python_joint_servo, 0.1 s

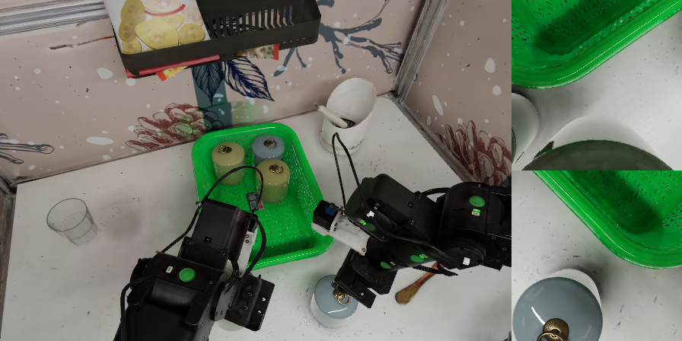R joints 44 80 66 -54 3 5, 236 -93 163, 28 22 -93, 63 -78 1, 86. L joints -36 82 68 -56 3 4, 256 110 164, 24 -23 -94, -65 -76 2, 80. Camera 68 131 717, 58 -19 -79, -32 -95 0
right.servo_j([0.773, 1.391, 1.152, -0.948, 0.046, 0.084])
right.gripper.move(0.086)
left.servo_j([-0.635, 1.431, 1.192, -0.980, 0.055, 0.063])
left.gripper.move(0.080)

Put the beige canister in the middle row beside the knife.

right.servo_j([0.726, 1.509, 1.246, -0.867, 0.116, 0.193])
right.gripper.move(0.087)
left.servo_j([-0.704, 1.208, 0.939, -0.766, 0.008, -0.002])
left.gripper.move(0.063)
